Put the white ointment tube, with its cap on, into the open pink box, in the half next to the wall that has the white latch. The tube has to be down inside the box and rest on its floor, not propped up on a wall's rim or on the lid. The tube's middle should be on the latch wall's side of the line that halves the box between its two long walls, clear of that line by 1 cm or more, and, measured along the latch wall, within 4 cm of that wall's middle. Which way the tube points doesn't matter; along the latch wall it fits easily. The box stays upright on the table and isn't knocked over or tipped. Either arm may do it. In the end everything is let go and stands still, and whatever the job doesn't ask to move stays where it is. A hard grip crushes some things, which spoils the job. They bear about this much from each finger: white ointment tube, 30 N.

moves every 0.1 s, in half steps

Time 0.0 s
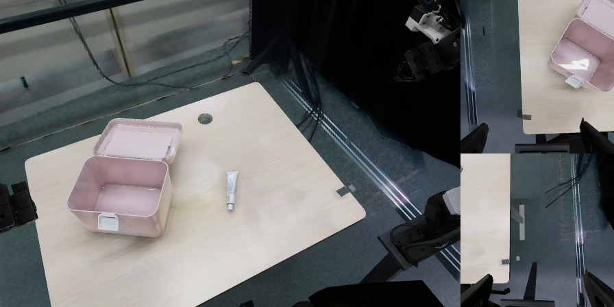C552 R608619407477587543589500546092 L410621310481588543590498544092

L521508517496504499495
L544514537493508497495
L558522549489510496492
L560526550486506497494
L557524546487504499500
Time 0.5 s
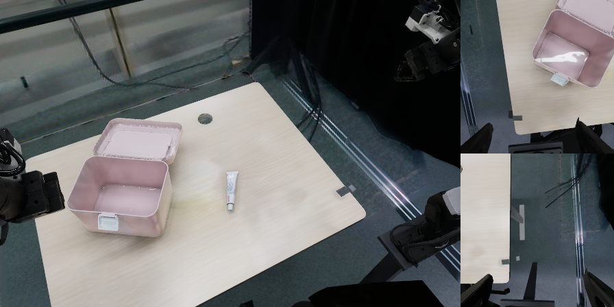C552 R608619407477587543589500546092 L421625319488591539594497535082

L557522546489502500494
L555520546491500501494
L557520546493500502500
L556518548495500502494
L557516551497502503494
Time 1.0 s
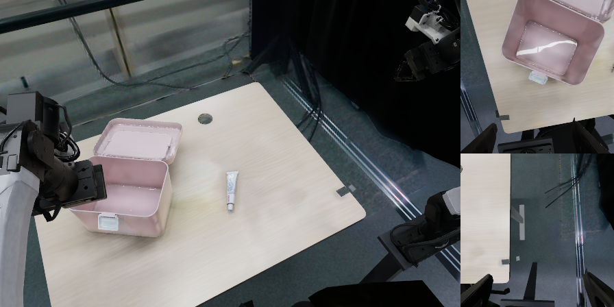C552 R608619407477587543589500546092 L435632327493595530596498528073

L557514553499502504500
L558514553500502504494
L558516553500502504494
L558516553500502504500
L559518551503502503494
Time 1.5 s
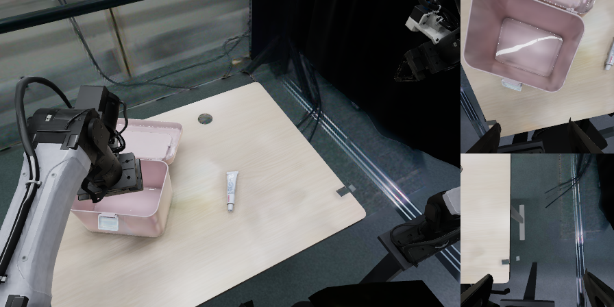C552 R608619407477587543589500546092 L449640336494597525598501522065

L561520552505502504494
L562520550503502503500
L563524548503502503494
L564526549505502504495
L565526547505504504500
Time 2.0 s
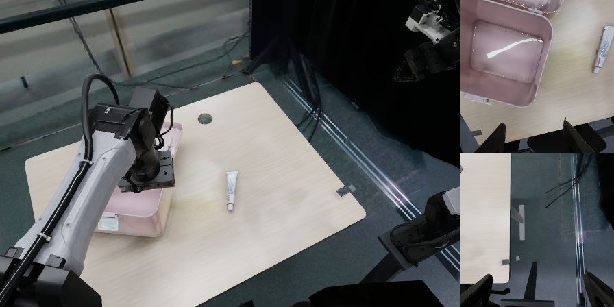C552 R608619407477587543589500546092 L463648344494597522599502517056

L565526547506504502494
L563528548506504502494
L565530547506504502500
L566532546506504502500
L567532544506504502500
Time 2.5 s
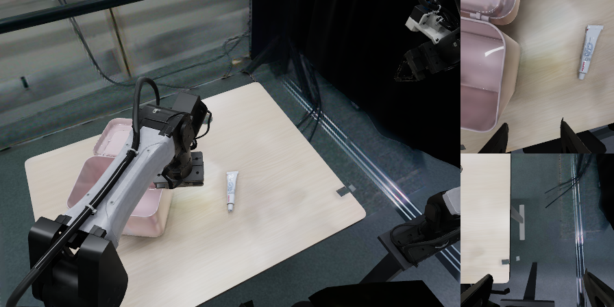C552 R608619407477587543589500546092 L477657351495598521599503511051

L567532544506504502500
L567534544507504503500
L567538544507504503500
L567540542506506502500
L565544543506506502500
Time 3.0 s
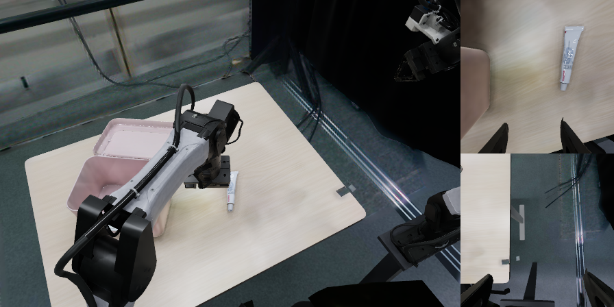C552 R608619407477587543589500546092 L490668357495598520600504506051

L563546542507506503500
L558542538507506503500
L542526530507504503500
L529524529507502503500
L521522530508502501500
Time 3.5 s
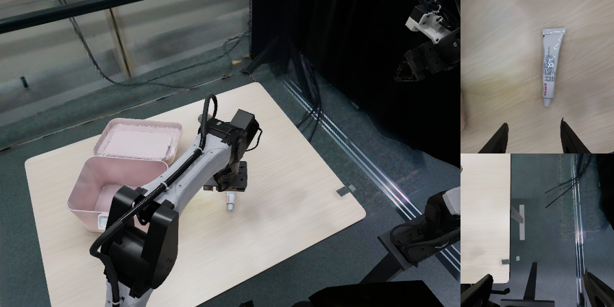C552 R608619407477587543589500546092 L499677362495598521600504502051

L519524529506502502500
L517524522
L518520520506502502500
L518514520506504502500
L516510519506504502500
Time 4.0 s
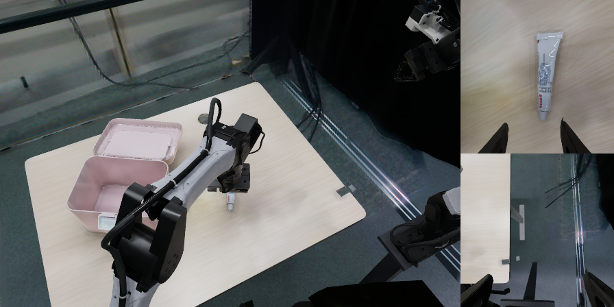C552 R608619407477587543589500546092 L500683364495598520600505501051

L514512519506504502500
L514512519506504502500
L515510517506504502500
L513506516506504502500
L513500516507504503500
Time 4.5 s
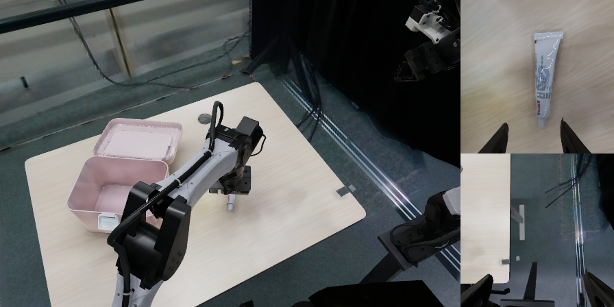C552 R608619407477587543589500546092 L501686364495598519600505501051

L511496515508504501500
L511494515508504501500
L508494512506502502500
L509494510506502502500
L507496509
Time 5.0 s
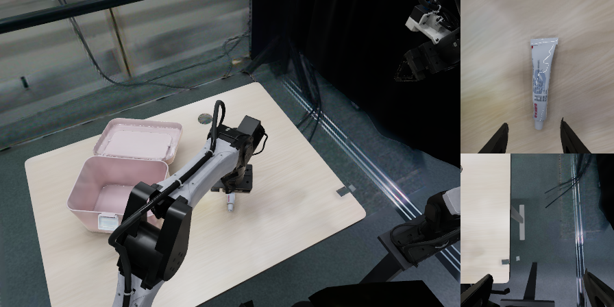C552 R608619407477587543589500546092 L502685366495597522600505500051

L504500506
L502500505
L500500504
hold
hold
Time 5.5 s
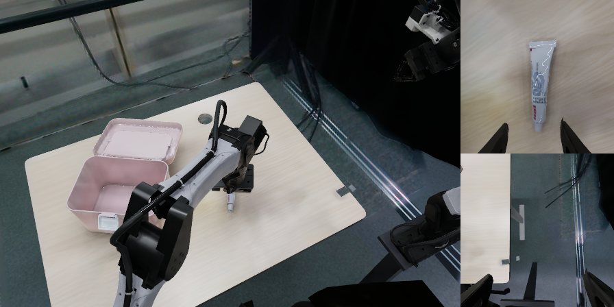C552 R608619407477587543589500546092 L502685366494597523600506500051

hold
L501514503500502500495
L500528504500502500495
L499544504
L495556496494504504500
L489554489491502505500
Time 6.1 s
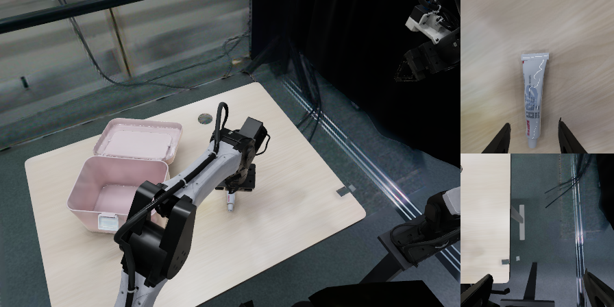C552 R608619407477587543589500546092 L504689370496596526600504498046

L488550487491502505500
L489542489492502503500
L489538489492502503500
L487538489492502503500
L487538489492502503500
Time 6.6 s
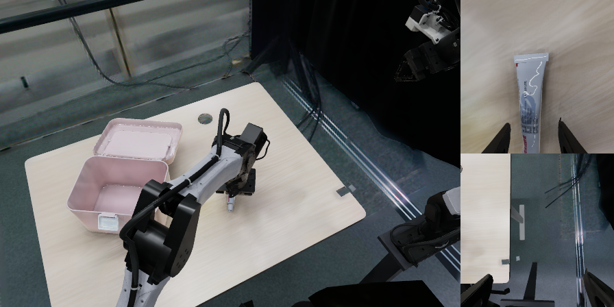C552 R608619407477587543589500546092 L504694370496597526600505497046

L488532487492500503500
L486530486492500503500
L487528489493500502500
L485526488495500502500
L486526486493500502500
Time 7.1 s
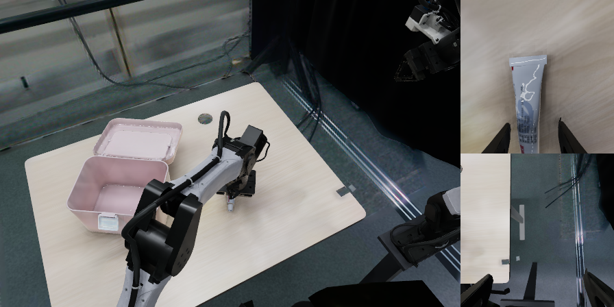C552 R608619407477587543589500546092 L505696371496596526600505496046

L485524483492498503500
L486518486493498502500
L486520486493498502500
L486520486493498502500
L486520486493498502495
L489514489495498502495
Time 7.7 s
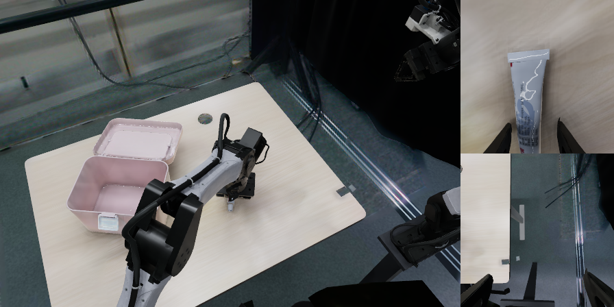C552 R608619407477587543589500546092 L504697370496597525600506495044

L493512491495498502493
L493512491495500502493
L493510491497500503493
L491510490497500503493
L491510490497498503493
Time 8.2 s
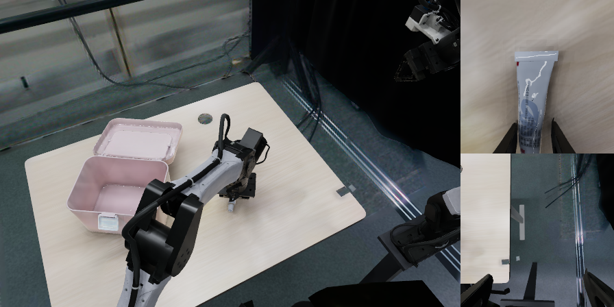C552 R608619407477587543589500546092 L505698370497597525600504495031

L488510491496498505493
L488510491496498505493
L490508494496498505493
L490508494496498505495
L489508496497498503495
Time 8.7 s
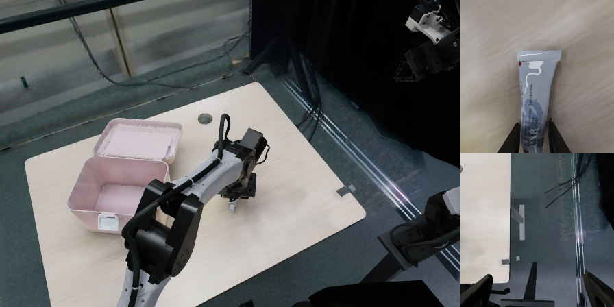C552 R608619407477587543589500546092 L505698369497597525600504495027

L491508496497498503507
L491508496
L491508496
L491508496
L491508496
L491508496
L491508496
L491508496
L491508496
L491508496
L479480494499488504500
L466450489499478502500
